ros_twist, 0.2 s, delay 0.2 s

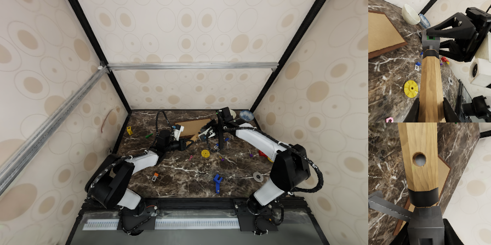R 394 -74 173, 41 52 -75, 60 47 65, 35. L 313 22 164, 35 -89 -28, -52 -43 74, 28. Camera -55 64 799, 63 -1 -77, -1 -100 0

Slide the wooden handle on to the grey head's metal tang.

right_twist: {linear: {x: 0.003, y: -0.004, z: -0.002}, angular: {x: -0.02, y: 0.00, z: -0.02}}
right_gripper: {position: 0.000}
left_twist: {linear: {x: 0.012, y: -0.013, z: -0.004}, angular: {x: 0.00, y: 0.00, z: 0.00}}
left_gripper: {position: 0.000}
